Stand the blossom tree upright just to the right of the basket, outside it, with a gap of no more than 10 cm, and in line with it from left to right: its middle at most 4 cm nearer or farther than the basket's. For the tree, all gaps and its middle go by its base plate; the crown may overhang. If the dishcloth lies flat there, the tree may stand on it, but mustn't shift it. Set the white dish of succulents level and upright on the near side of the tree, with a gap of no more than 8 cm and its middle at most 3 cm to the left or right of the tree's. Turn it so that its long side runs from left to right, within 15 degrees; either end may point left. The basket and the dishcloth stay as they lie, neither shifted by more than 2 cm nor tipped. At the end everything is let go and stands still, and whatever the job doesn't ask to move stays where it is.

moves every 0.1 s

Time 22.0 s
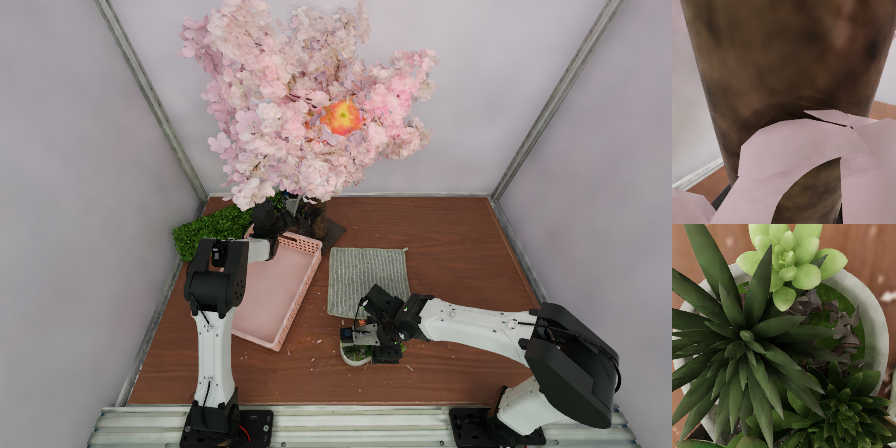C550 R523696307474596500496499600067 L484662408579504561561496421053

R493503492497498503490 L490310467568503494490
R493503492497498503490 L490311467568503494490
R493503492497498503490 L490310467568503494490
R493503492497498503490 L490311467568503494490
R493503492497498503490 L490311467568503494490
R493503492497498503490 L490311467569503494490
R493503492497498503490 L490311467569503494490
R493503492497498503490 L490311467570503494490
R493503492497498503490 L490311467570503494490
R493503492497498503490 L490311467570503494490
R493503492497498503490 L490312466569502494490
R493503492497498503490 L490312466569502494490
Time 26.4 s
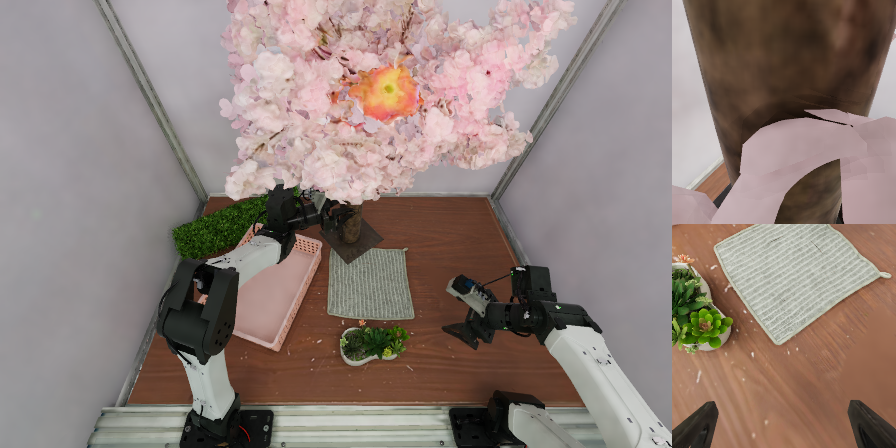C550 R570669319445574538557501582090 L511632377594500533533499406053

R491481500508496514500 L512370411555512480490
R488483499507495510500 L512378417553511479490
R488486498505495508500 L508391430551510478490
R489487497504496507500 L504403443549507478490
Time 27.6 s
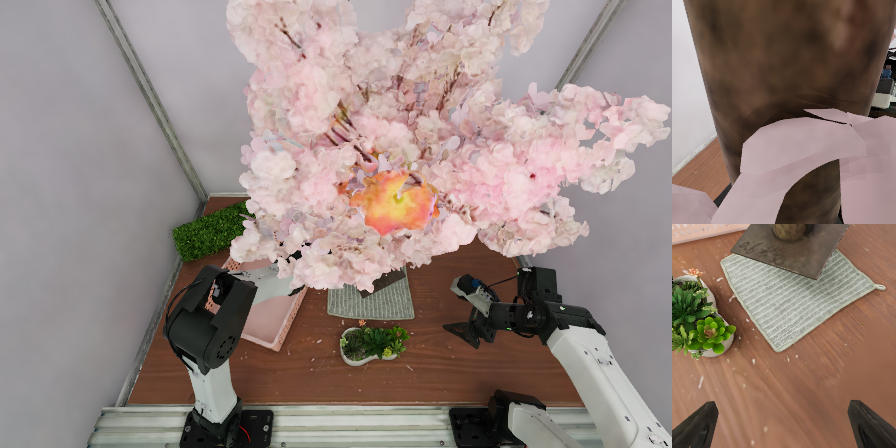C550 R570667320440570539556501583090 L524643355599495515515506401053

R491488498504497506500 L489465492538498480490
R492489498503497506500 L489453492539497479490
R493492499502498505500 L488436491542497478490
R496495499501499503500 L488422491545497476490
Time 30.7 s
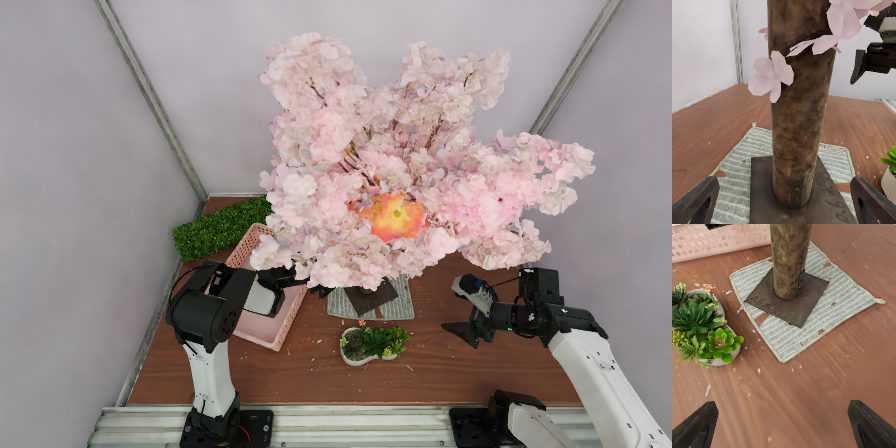C550 R568664319436565540554502584090 L503667352597503523523494403090

L424512481491481503500
L423514483489472505500
L421517487489466506500
L419518493488461507500
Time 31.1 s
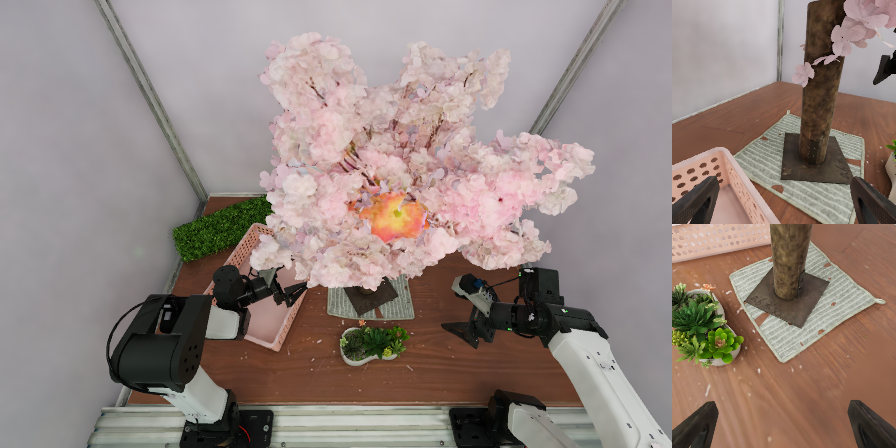C550 R568664319436565540554502584090 L474661347586504551551497414090

L417521497487458506500
L422522499486460505500
L427525498485462504500
L439528498484468502500
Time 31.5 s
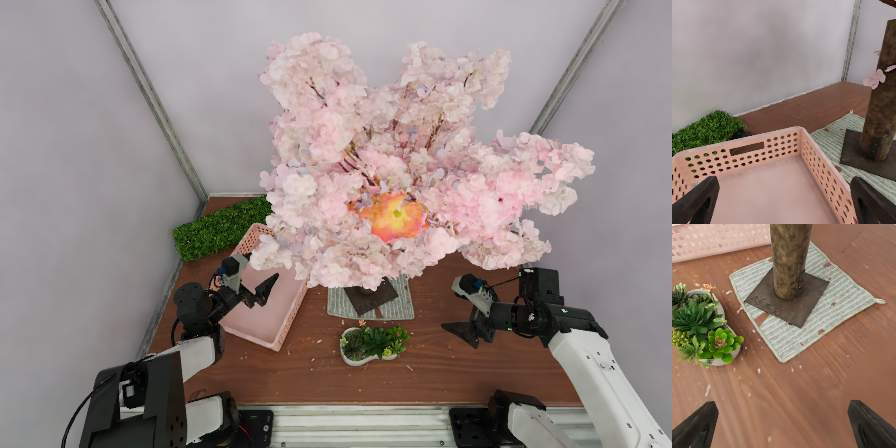C550 R568664319436565540554502584090 L450655347558505581581504442090

L448530497484473500500
L462532498485480499500
L472532498486485498500
L484532497487491497500
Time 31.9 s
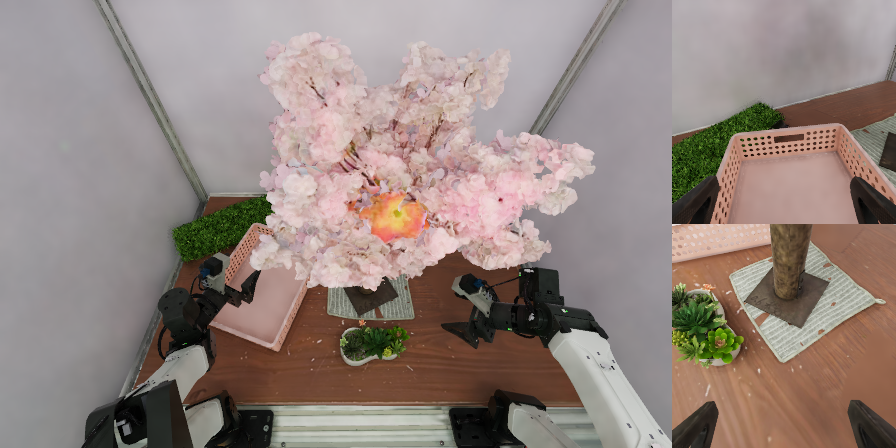C550 R568664319436565540554502584090 L439654347542507591591506458090

L490532496487494496500
L494532496487496496500
L495532496488497496500
L495531496488497496500
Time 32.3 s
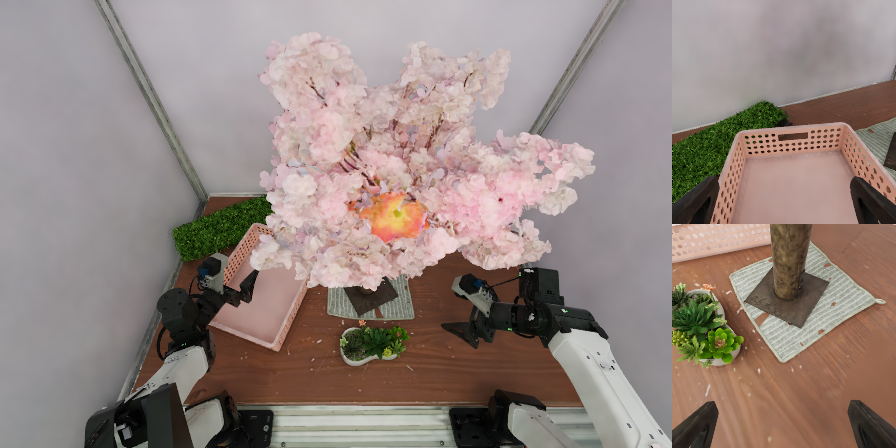C550 R568664319436565540554502584090 L438654347540508591591506460090

L496531496488497496500
L496531496488497496500
L496531496488497496500
L496531496488497496500
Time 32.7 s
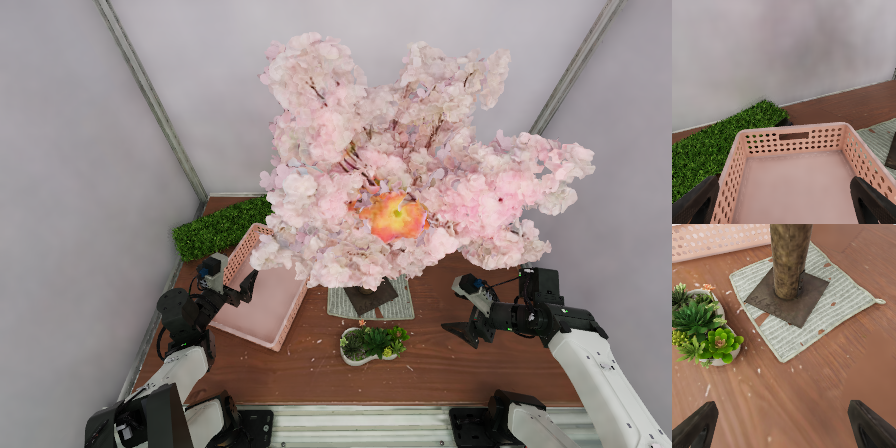C550 R568664319436565540554502584090 L438654347539508592592505460090

L496531496488498496500
L497528496490498496500
L497524497491498497500
L498523497491499497500
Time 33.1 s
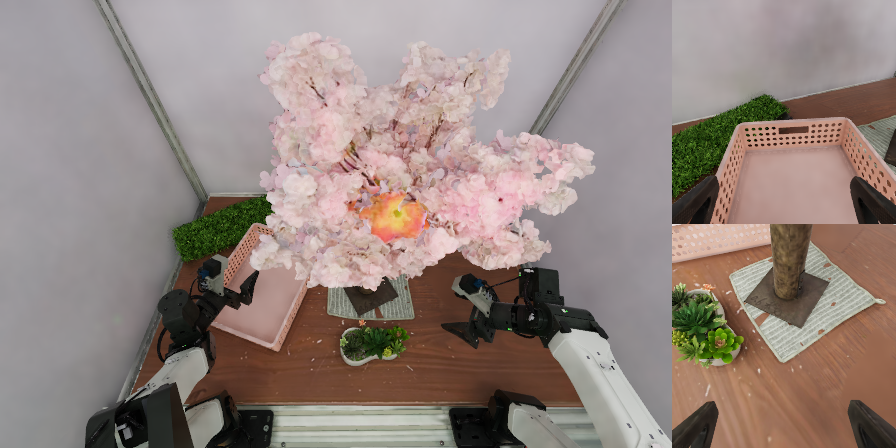C550 R568664319436565540554502584090 L438656347539510592592504461090

L498521498492499497500
L498521498492499497500
L497521498492498497500
L497521498492498497500
L497521498492499497500
L498521498492499497500
L498520498492499497500
L498521498492498497500
L498521498492499497500
L498521498492499497500
L498520498492499497500
L498521498492499497500
L498520498492499497500
L498520498492499497500
L498520498492499497500
L498520498493498498500
L498520498493498498500
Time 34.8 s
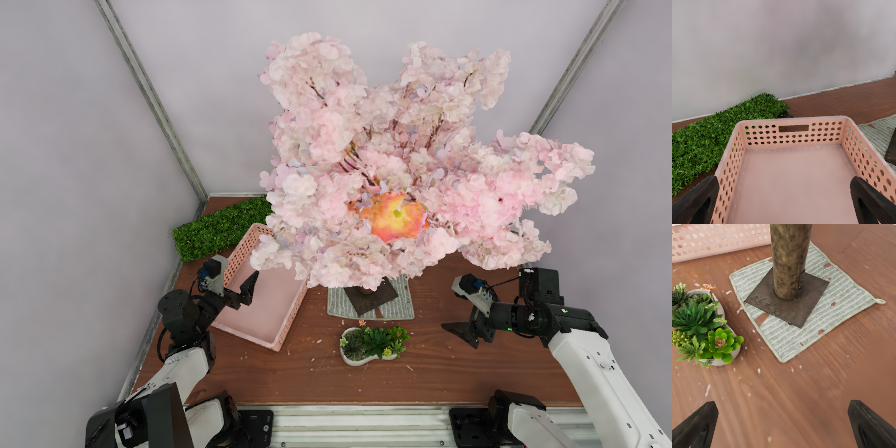C550 R568664319436565540554502584090 L438657347538511592592503461090

L498519498493499498500
L498517499494499498500
L499516499494499498500
L498515499494499498500
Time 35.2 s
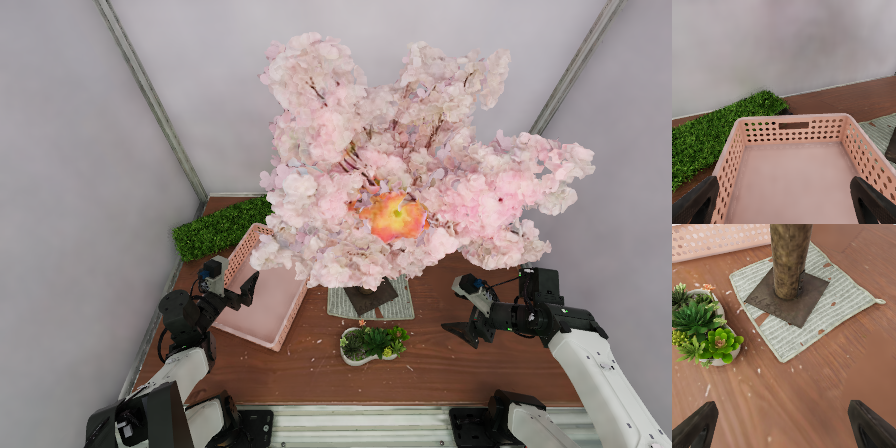C550 R568664319436565540554502584090 L437658347538512592592502461090

L498514499495499498500
L499514499495499498500
L498514499495499498500
L498514499495499498500
L499513499495499498500
L499513499495499498500
L498513499495499498500
L499513498495499498500
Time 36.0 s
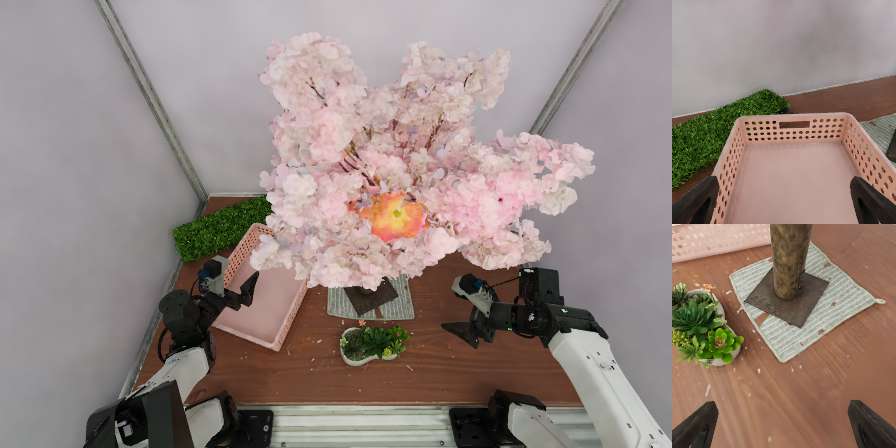C550 R568664319436565540554502584090 L437659347537513592592502462090

L499513498495500498500
L499513498495500498500
L499513498495499498500
L500513498495500498500
L500513498495500498500
L500513498495500498500
L500513498495500498500
L500513498495500498500
L500512499496500498500
L500510499497500499500
L500505499
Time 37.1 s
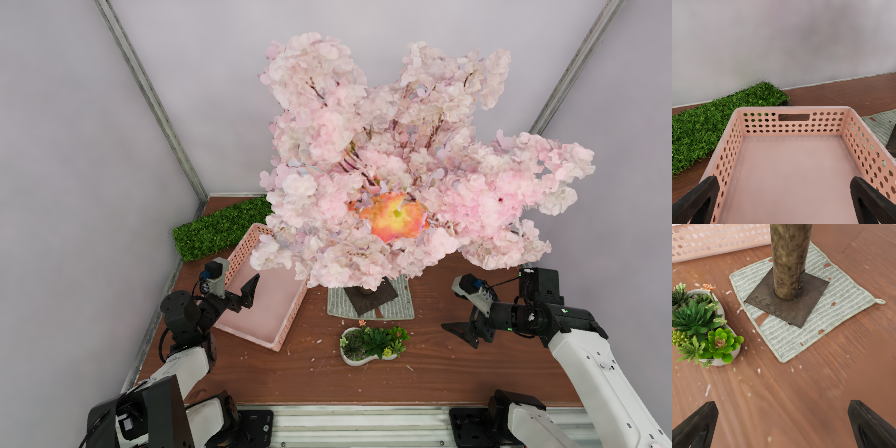C550 R568664319436565540554502584090 L437662347537516591593499462090

hold
hold
hold
hold
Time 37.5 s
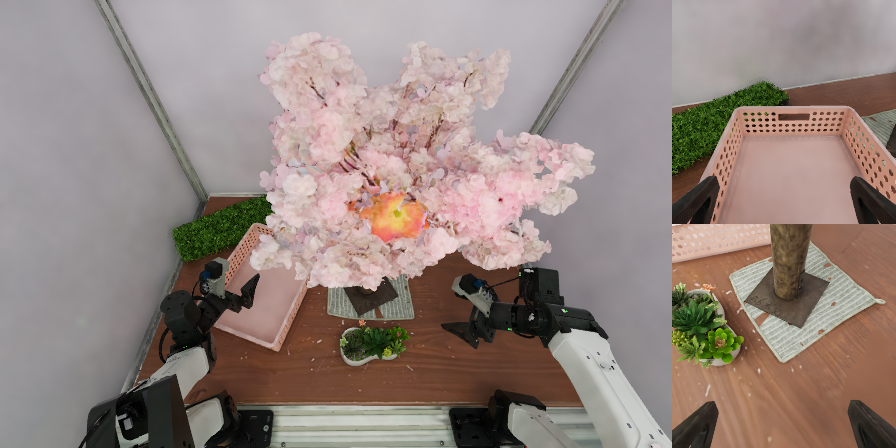C550 R568664319436565540554502584090 L437662347537516591593499462090

hold
hold
hold
hold
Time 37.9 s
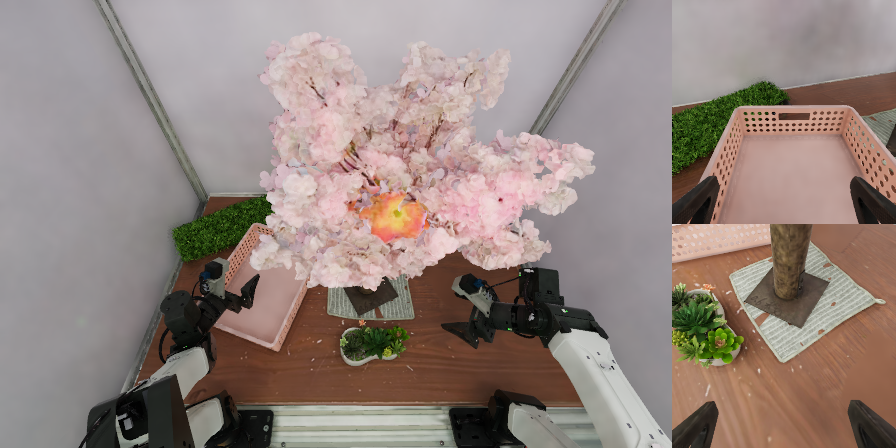C550 R568664319436565540554502584090 L437662346537516591593499462090

hold
hold
hold
hold
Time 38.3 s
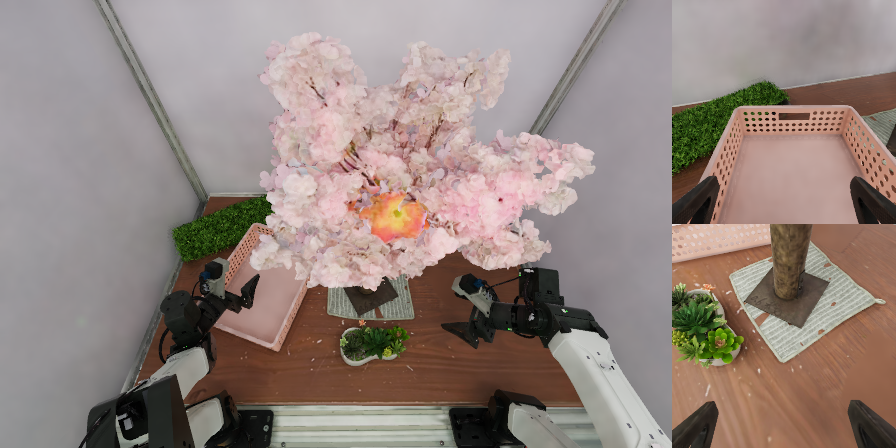C550 R568664319436565540554502584090 L437662346537516591593499462090

done
